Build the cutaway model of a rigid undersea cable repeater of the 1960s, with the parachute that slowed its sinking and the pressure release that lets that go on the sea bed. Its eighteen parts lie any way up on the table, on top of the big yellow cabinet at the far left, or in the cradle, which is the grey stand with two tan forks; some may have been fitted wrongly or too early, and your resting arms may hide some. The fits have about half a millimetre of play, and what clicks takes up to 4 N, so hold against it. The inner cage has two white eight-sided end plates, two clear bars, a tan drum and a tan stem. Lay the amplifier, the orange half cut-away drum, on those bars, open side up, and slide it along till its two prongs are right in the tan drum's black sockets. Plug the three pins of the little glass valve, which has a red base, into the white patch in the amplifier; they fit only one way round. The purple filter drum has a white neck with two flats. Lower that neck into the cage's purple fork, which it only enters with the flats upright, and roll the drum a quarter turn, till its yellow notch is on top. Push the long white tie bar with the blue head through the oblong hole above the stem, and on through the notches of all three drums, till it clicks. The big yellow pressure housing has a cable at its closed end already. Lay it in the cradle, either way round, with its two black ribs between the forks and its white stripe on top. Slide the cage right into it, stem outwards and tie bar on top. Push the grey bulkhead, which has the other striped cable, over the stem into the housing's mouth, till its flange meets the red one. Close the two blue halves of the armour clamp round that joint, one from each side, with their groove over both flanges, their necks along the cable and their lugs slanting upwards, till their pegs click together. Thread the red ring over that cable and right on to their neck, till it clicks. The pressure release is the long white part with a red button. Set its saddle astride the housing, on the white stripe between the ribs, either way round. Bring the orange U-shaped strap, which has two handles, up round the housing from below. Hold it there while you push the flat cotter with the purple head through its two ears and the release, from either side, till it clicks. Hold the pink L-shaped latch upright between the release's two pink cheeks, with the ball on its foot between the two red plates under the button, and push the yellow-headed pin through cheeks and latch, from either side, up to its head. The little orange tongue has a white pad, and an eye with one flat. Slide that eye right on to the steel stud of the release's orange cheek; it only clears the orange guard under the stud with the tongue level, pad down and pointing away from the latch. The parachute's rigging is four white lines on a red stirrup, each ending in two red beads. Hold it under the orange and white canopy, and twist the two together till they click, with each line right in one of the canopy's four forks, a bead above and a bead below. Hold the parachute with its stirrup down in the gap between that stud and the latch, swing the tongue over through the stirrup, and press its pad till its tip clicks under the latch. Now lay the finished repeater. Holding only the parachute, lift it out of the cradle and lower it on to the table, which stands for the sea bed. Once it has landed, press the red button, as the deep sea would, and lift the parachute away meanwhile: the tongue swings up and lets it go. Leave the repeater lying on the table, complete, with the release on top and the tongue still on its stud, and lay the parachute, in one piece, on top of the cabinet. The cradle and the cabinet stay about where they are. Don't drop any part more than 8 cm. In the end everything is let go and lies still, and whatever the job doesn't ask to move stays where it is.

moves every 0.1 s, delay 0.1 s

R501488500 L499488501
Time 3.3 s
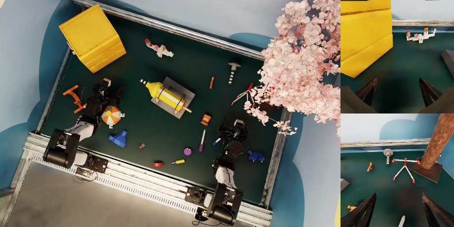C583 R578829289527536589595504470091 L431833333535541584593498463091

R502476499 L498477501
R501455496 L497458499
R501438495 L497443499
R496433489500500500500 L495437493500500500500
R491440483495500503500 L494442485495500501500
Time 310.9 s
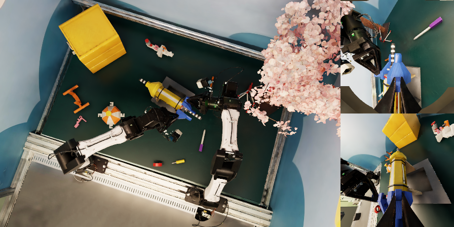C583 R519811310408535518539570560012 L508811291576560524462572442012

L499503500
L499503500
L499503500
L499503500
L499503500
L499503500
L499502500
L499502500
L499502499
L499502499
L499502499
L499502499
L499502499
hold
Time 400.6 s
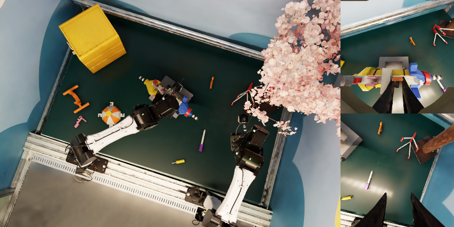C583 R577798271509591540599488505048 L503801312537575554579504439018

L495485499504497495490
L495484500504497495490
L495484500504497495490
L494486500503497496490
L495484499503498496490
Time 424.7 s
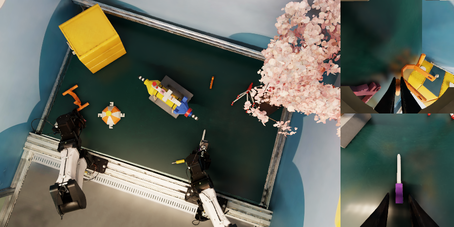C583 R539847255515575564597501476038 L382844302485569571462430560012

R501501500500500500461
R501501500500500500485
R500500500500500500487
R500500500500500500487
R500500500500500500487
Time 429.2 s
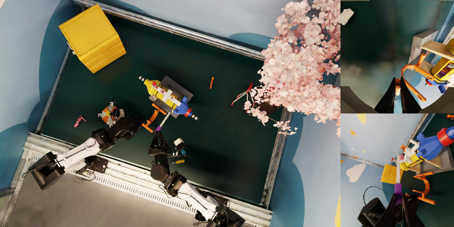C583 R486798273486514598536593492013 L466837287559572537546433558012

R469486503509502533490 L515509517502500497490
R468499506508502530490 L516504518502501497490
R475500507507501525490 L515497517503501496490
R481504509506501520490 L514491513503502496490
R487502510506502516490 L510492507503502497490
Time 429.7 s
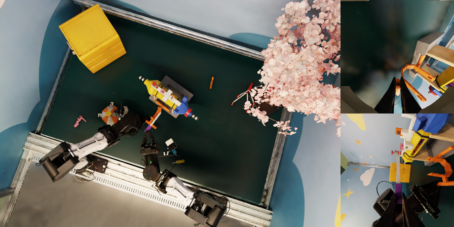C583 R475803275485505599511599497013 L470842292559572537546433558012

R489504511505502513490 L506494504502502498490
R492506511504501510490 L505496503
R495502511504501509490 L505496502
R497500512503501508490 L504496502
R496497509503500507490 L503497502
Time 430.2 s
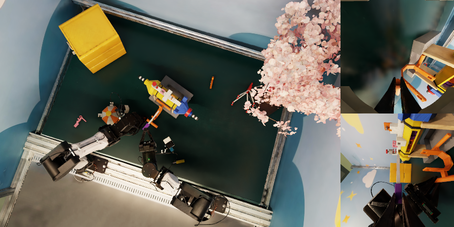C583 R473810278486502599504600499013 L471841293560571538545431557012

R496494509503499506490 L502498502
R497493509502499505490 L502499501
R499494510502499504490
R499495510501499503490
R498495510501498503490
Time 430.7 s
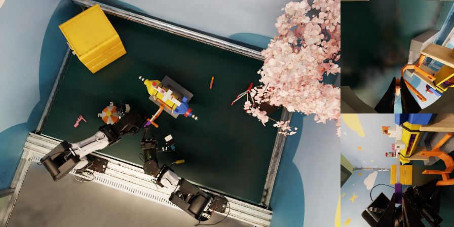C583 R475810281488500599501600500013 L472841293561570538545430556012

R498496509501498503490
R496496507501498503490
R495496504501498503490
R493496503501498503490
R494496503501498503490
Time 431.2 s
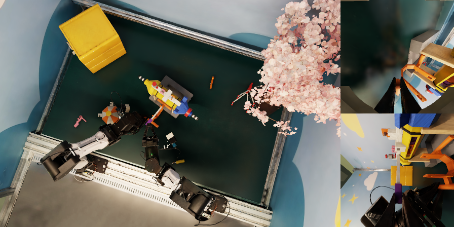C583 R476810283487500599501600500013 L472841293561570538545430556012

R494496503501499503490
R495496503501499503490
R495497502
R497498501
hold
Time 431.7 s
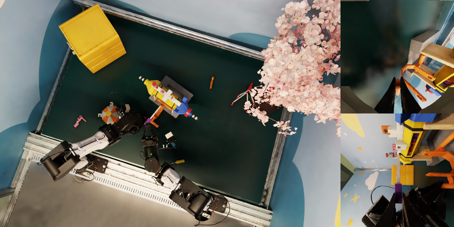C583 R475809283486499599499600501013 L472841293561570538545430556012

hold
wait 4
L504503504500500499490
L508505509500499497490
L512504514
L513500517
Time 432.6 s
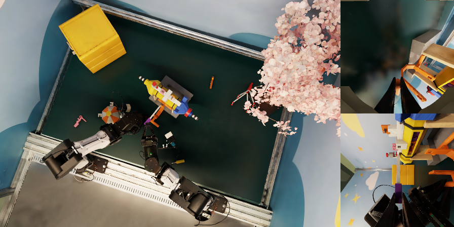C583 R475809284486499599498600501013 L473843294561570537545431556012

L515494520502499497490
L514495519
L512498518
L510500518
L510500518
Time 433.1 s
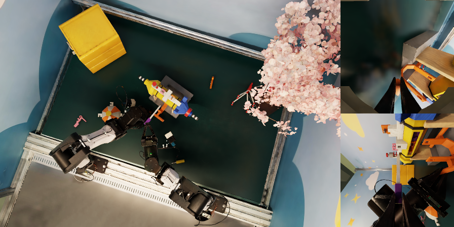C583 R475809284486499599498600501013 L479842301562568539543429556012

L510500517
L506500511
L505502509
L504503508
L504504509
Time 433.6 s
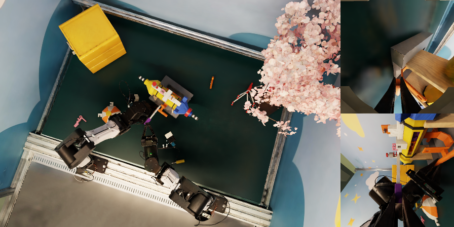C583 R475809284486499599498600501013 L483841307563567540542428555012

L501504506
L498499503
L497494502498500503490
L497495501498500503490
L497496501
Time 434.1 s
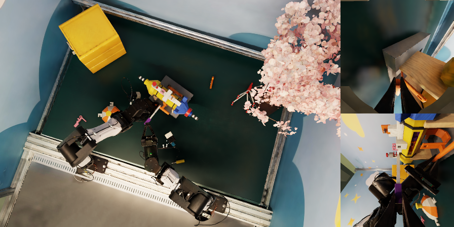C583 R475809284486499599498600501013 L485840309563567539542428555012

L496498499
L495499499
L496497499
L496497500
L497496500
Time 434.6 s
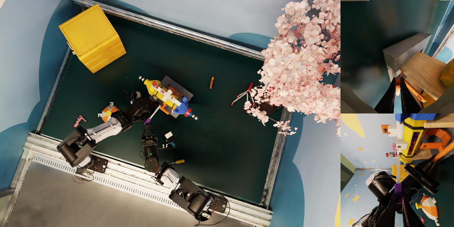C583 R475809284486499599498600501013 L485840309562569538543430557012

L498495501
L499496500
hold
hold
hold
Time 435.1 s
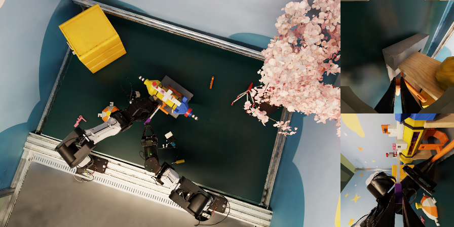C583 R475809284486499599498600501013 L484839309562569539543430556012

hold
L501495499
L501489497
L501483498
L502479498
L502480499
L501482498
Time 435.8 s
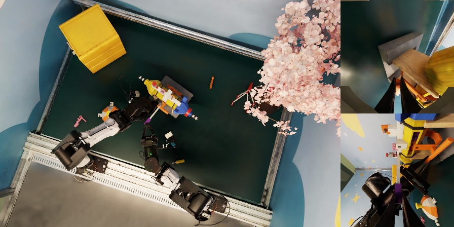C583 R475809284486499599498600501013 L484834309562568539543429556012

L501483498
L501482498
L501482498
L501482498
L501482498
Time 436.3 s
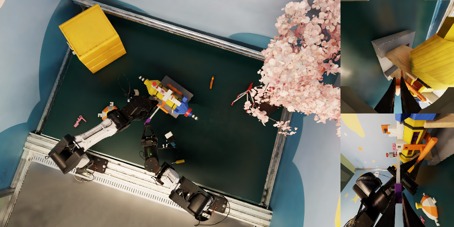C583 R474809284486499599498600501013 L484827309562568539543429556012

L500482498
L500488498
L500494498
L501498498
L501498498
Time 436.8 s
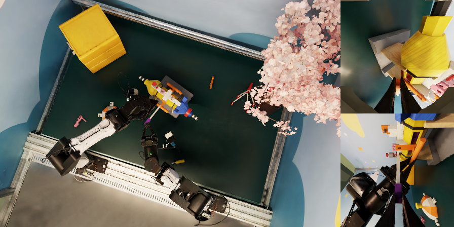C583 R474809284486499599498600501013 L484822309562568538543429556012

L501498499
L501498499
L501498499
L501498499
R502501503 L500498499
R504502505501499499490 L500498500
R505502506 L500498500
R506502507 L501498499
R506501506 L501498499
R506502506 L501498499
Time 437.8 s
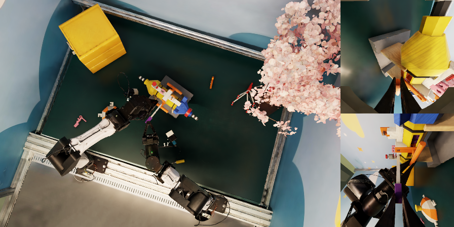C583 R476810285486498599499600501013 L484822309562569538543429556012

R504502504 L500498500
R502503502 L500498499
R501502500 L501498499
L501498499
hold
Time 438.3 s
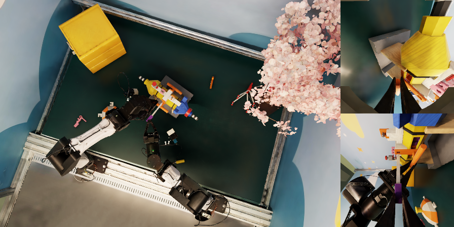C583 R477810287486498599499600502013 L484821309562569538544429556012

R502501499
R502502499
R502502499 L500498500
hold
hold
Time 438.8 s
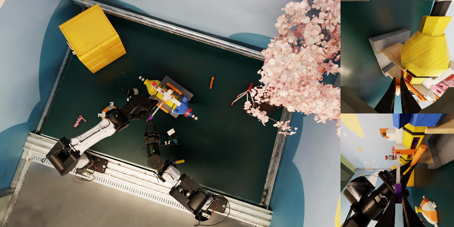C583 R477810287485498599499600502013 L484821309562569538544430556012

hold
hold
R501500502
R503501504
R503501504
R501500502
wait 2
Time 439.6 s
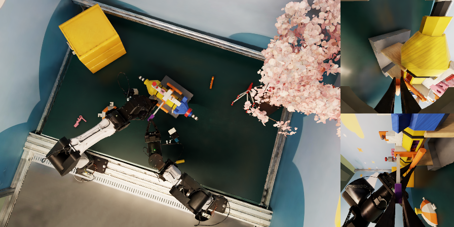C583 R478810288485498599499600502013 L484821309562569538543430556011

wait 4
R501500502
R502500505
R502500505
R502500504
R501500502
hold
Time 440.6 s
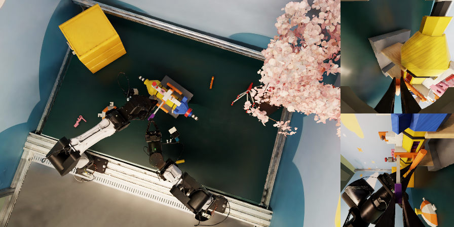C583 R479810289485498599499600502013 L484821309562569538543430556011

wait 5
R501500503
R503500504
R504500506
R504500507
R503500506
R502500504
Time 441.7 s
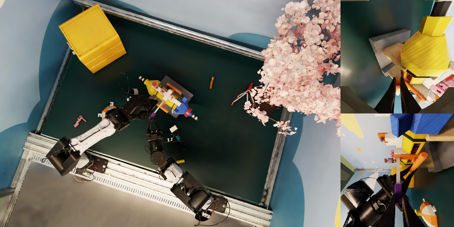C583 R480810290484498599499600502013 L484821309562569538543430556011

R501500502
hold
hold
hold
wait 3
R502500503
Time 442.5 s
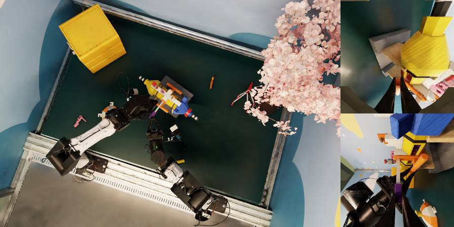C583 R480810291484498599499600502013 L484821309562569538543430556011

R504500505
R505500507
R506500508
R505500506
R505500506
R505500506
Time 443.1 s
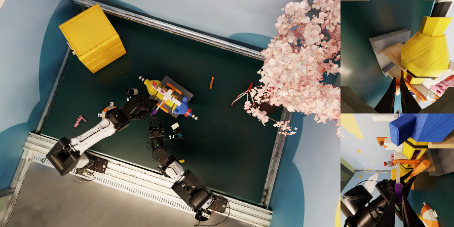C583 R482810293485498599499600502013 L484821309561569538543430557012

R504500505
R503500503
R501500502
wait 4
R502500503
R504500505
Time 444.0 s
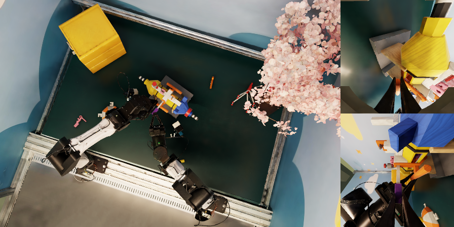C583 R483810295485498599499600502013 L484821309561569538543430557012

R506500507
R506500508
R505500507
R506500507
R506500507
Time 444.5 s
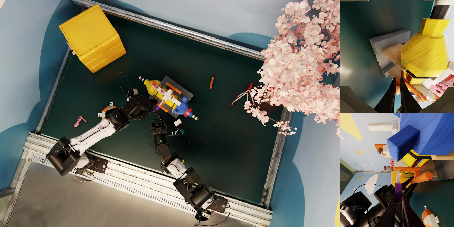C583 R484810298484498599499600502013 L483821309561569539543430557011

R506500507
R504500505
R502500502
hold
hold
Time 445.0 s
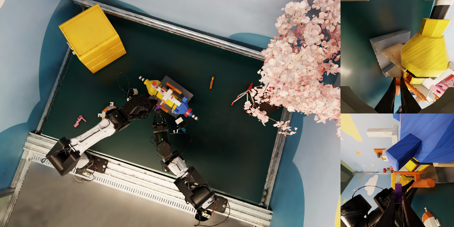C583 R486810299484498599498600502013 L483821309561569539543430557011

R502500502
R503499503
R504499505
R504499506
R503499504
R502499502
hold
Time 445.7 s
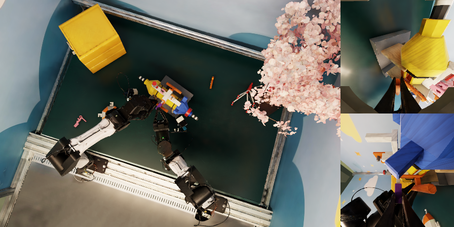C583 R487810301485499599499600501013 L483821309561569539543430557011

hold
R502499503
R504499505
R504499505
R503499504
R503499503
R502499503
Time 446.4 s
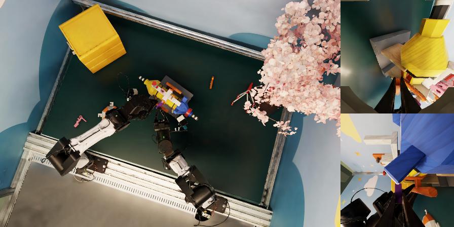C583 R487810302484499599499600501013 L483821309561569539543430557011

R502499503
R502499502
R502499502
R502499502
R502499502
R502500503
R502500503
R504500504
R505500506
R508500506 L500500499500501500490
R510500507500503500490 L500501498
R510500507 L500502498
R513500508500504500490 L500502497499502501490
R515500508500505500490 L500503496
R515500508500506500490 L500503496
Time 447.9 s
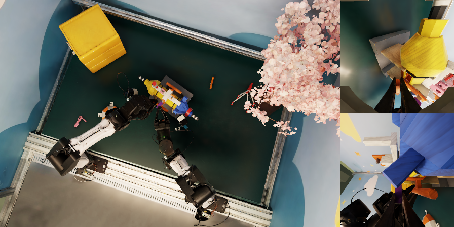C583 R488810302483498599499600501013 L483821309561569539543430557011

R515500508500506500490 L500503496
R515500508500506500490 L500503496
R515500508500506500490 L500503496
R515500508500506500490 L500503496
R515500508500506500490 L500503496
R514500507500506500490 L500503496
R514500507500506500490 L500503496
R514500507500506500490 L500503496
R515500508500506500490 L500503496
R514500507500506500490 L500503496
R516498508501506500490 L500503496
R518497508501507501490 L500503496
R519495508502508501490 L500503496
R521493508503509502490 L500503496
R521493508503509501490 L500503496
R521493508503509501490 L500503496
R521493508502509501490 L500503496
R521493508502509501490 L500503496
R521493508502509501490 L500503496
R521493508502509501490 L500503496
R521493508502509501490 L500503496
R521493508502509501490 L500503496
R523494508502510501490 L500503496
R526494508502511501490 L500503496
R529494508502512501490 L500503496
R532494508502513501490 L500503496
R531494508502513501490 L500503496
R531494508502513501490 L500503496
R531494508502513501490 L500503496
R531494508502513501490 L500503496
R531494508502513501490 L500503496
R531494508502513501490 L500503496
R531494508502513501490 L500503496
R531494508502513501490 L500503496
R532495508502513501490 L499506494497502501490
R532495508502514501490 L499508492496502502490
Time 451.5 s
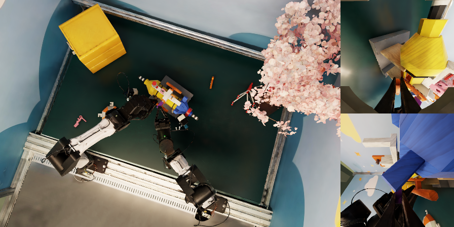C583 R488810302483498599498600501013 L484821309561569539543430556011

R532495507502514501490 L498511491496503503490
R528495505502514501490 L496513490495502503490
R529496505502514501490 L496515488494503504490
R529496504501514501490 L495518486494503505490
R529496504501514501490 L495518487494503505490
R529496504501514501490 L495518487494503505490
R529496505501514501490 L495518487494503505490
R529496504502514501490 L495518487494503505490
R529496504501514501490 L495518487494503505490
R529496504501514501490 L495518487494503505490
R529496505501514501490 L495518487494503505490
R529496505501514501490 L495517487494503505490
R523497504501511501490 L496514489495503504490
R518497503501509501490 L497512492496502503490
R515498502501507501490 L498510493497502502490
R515498503501507500490 L498510493497502502490
R512498502501506500490 L498508495497502502490
R509498502501504500490 L499506496498501501490
R506499501501503500490 L499505498
R503499501500501500490 L500503499499501501490
R501499501 L500502500500500500490
R501499501500500500522 L500502500500500500522
R501499500500501500522 L500502500500501500522
R501499500500501500518 L501502499499501500517
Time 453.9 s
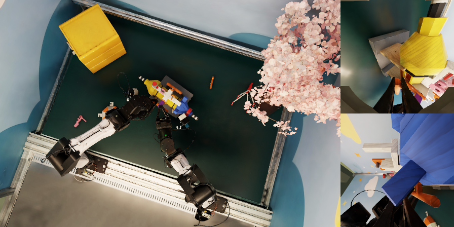C583 R490810304484498599497600501025 L484820309562568540543428555023

R496500497 L498510499498500503500
R495500496 L498514499497500503500
R495500496 L498514499497500503500
R495500497 L498513499497500503500
R496500497 L498513499497500503500
R496500497 L498513499497500503500
R497500498 L498511499498500503500
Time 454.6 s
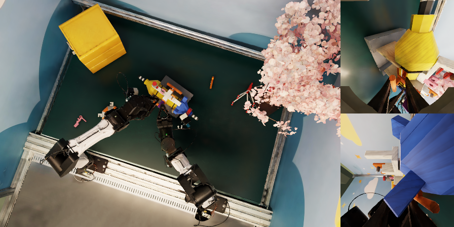C583 R491810304486499599498600501034 L484819309563567540543427554032

R498499498 L498508500
L498505500
L498504500
L498503500
L498502499
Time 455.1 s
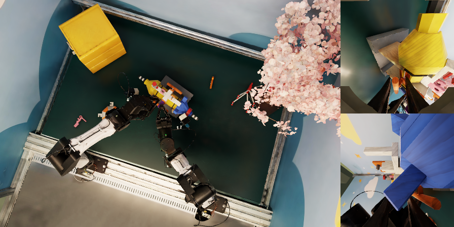C583 R490810304485499599498600501034 L485821309563568539544429555032

L498502499
L498502499
L498502499
L499502499
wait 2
R502499488 L491494496
R502499477 L483486493
R503483474 L470488499498496501500
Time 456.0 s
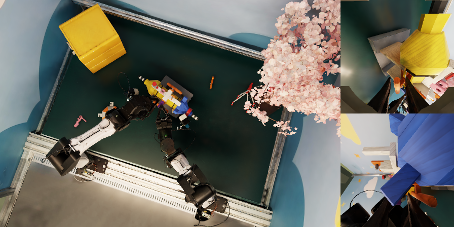C583 R490812302485500599499600499034 L484821308562569538545430555032

R504463478503500502500 L461490506497492501500
R506455485504501503500 L459499510496491503500
R508459486 L458509510493490504500
R508469486497501498500 L458513508493490504500
R508473485495501496500 L456512510493489504500
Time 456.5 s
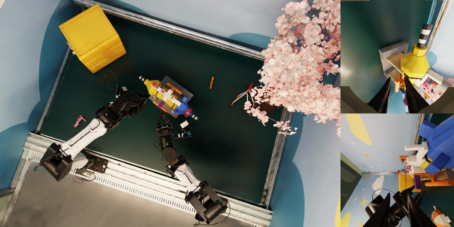C583 R491796294484494599494600505034 L470819313555572542540433562032

R506483490496501496500 L469507505495492502500
R508486490494500494500 L469505503495492501500
R510488490491499492500 L466506503494491501500
R514480486490499491500 L457508504493488501500
R511479491493499494500 L467506503494490501500
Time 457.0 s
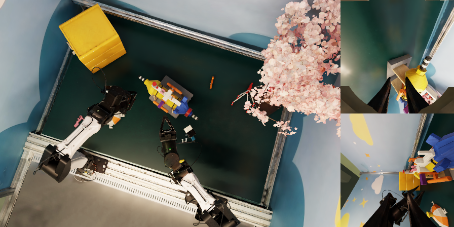C583 R495788288484500599499600500034 L456822317547577544533439572032

R509494495490498493500 L468507498494491501500
R506513498486497490500 L465508497493490501500
R509518497483497488500 L457509498492487501500
R507508497488497492500 L466507497493489500500
R507506497489497494500 L468507494493489500500
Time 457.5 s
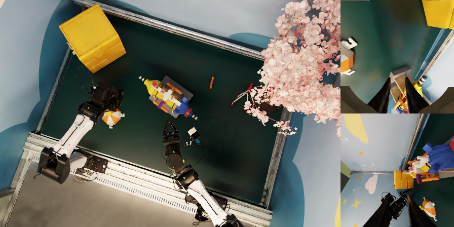C583 R499786284483513598508599488034 L442825320538581545523445580032

R508511497487497494500 L465508491492489500500
R509514498485497493500 L459509491491487500500
R511514496484497494500 L454510489491484500500
R511515494484497494500 L456511486490484499500
R510516493484497495500 L461510484490486499500
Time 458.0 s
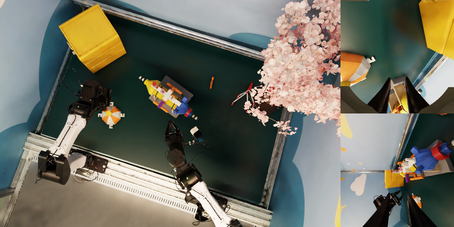C583 R501792283482531593518594472034 L426828320529585544510452587032

R511517490483497496500 L461510482490485498500
R513516488482497496500 L461510479490484498500
R513514488484498497500 L466510478490485498500
R513513484483498497500 L466509475490485497500
R514514481481498497500 L466510473489484496500
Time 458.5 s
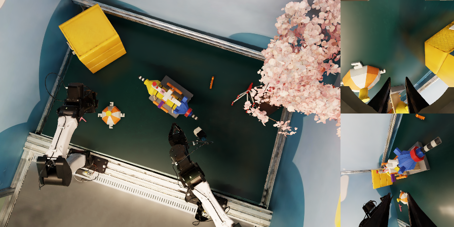C583 R505799280482549585526586456034 L411830317521589541493460591032

R513510483483499498500 L471509474490485496500
R515510479482500499500 L473509471490485496500
R517512474480500499500 L473509468489484495500
R515509477483500499500 L477508470490486495500
R516508473481500499500 L478509467490484494500
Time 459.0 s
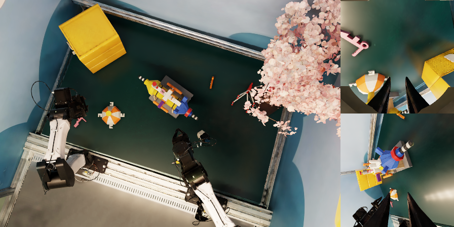C583 R511806272483569570531572437034 L396833309515592535472470591032

R517509468479500500500 L479509464489483493500
R515506473483501500500 L485508468491486494500
R516506467481502501500 L485508466490484494500
R516506461479502501500 L487508462490483492500
R519502455476503502500 L485508456489479491500
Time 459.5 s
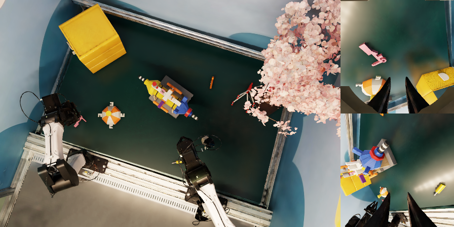C583 R516810262484583554532556423034 L386835300513594530453479586032

R519501450474504502500 L485508453488477490500
R517501446472504502500 L493508453488478489500
R516501443471505502500 L497508453488477488500
R513503444470506503500 L504506465491484490500
R511504446470507504500 L509504477494491492500
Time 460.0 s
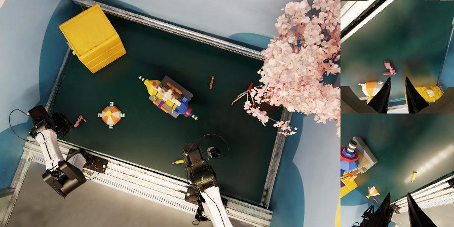C583 R521811247484595529528532410034 L377837286513596524429492570032

R505515456471507504500 L511503487496496494500
R499526466472507504500 L511502490497498495500
R494535482478506503500 L510502491497498495500
R492541493485505502500 L510502491497498495500
R491538503492504501500 L508502492497498496500
